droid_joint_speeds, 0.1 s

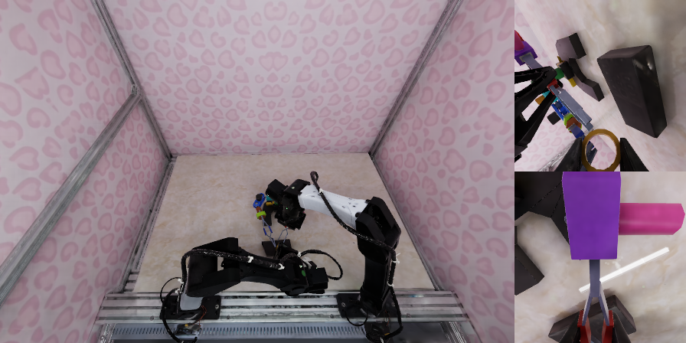R joints 45 110 87 -64 4 75, 267 -52 80, 6 -3 -100, -49 -87 0, 22. L joints -84 110 68 -49 -56 22, 174 -11 81, 82 11 -56, -56 33 -76, 33. Camera -133 67 872, 66 0 -75, -1 -100 -1

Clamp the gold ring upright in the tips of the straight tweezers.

[0.00, 0.00, 0.00, 0.00, 0.00, 0.00, 0.82, 0.06, -0.05, 0.00, 0.09, 0.03, 0.15, 1.00]
